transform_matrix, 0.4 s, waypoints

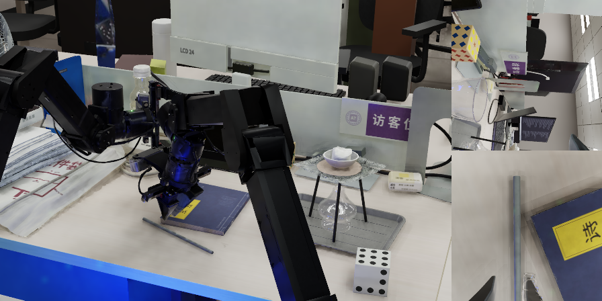R 351 88 46, 10 30 -95, 94 -35 -1, 22. L 557 141 164, 72 -69 -3, 6 2 100, 86. Camera -749 -468 699, 85 34 -39, 37 -93 0
right matrix: 0.331 0.938 0.105 0.351 0.889 -0.347 0.299 0.088 0.316 -0.006 -0.949 0.046; gripper: 0.022
left matrix: 0.692 0.063 0.719 0.557 0.719 0.022 -0.694 0.141 -0.059 0.998 -0.031 0.164; gripper: 0.086

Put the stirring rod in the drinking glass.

right matrix: 0.344 0.933 0.109 0.353 0.897 -0.360 0.254 0.092 0.277 0.011 -0.961 0.023; gripper: 0.020
left matrix: 0.692 0.064 0.719 0.557 0.719 0.022 -0.694 0.141 -0.061 0.998 -0.031 0.164; gripper: 0.087
